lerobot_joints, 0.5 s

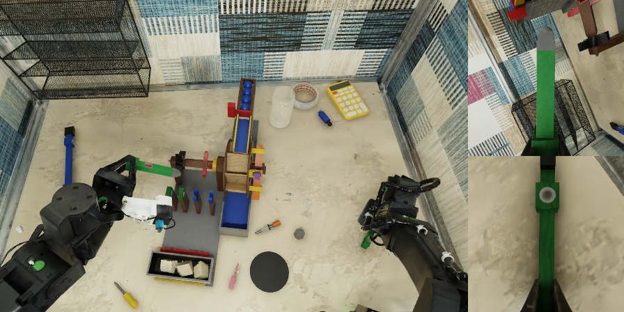R joints -20 78 32 -16 7 15, 264 -423 27, 37 -28 -88, -59 -80 1, 14. L joints -36 58 45 -6 -21 105, 324 152 269, 92 -22 -32, -20 42 -88, 20. Camera 19 -46 827, 49 -2 -87, -5 -100 -1
{"right_j1.pos": -19.5, "right_j2.pos": 77.9, "right_j3.pos": 31.9, "right_j4.pos": -16.4, "right_j5.pos": 7.3, "right_j6.pos": 14.9, "right_grip.pos": 15, "left_j1.pos": -35.6, "left_j2.pos": 57.7, "left_j3.pos": 44.9, "left_j4.pos": -6.0, "left_j5.pos": -21.2, "left_j6.pos": 104.5, "left_grip.pos": 22}

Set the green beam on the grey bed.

{"right_j1.pos": -9.5, "right_j2.pos": 67.1, "right_j3.pos": 41.2, "right_j4.pos": -33.2, "right_j5.pos": 7.8, "right_j6.pos": 20.3, "right_grip.pos": 0, "left_j1.pos": -35.6, "left_j2.pos": 57.7, "left_j3.pos": 44.9, "left_j4.pos": -6.0, "left_j5.pos": -21.2, "left_j6.pos": 104.5, "left_grip.pos": 0}
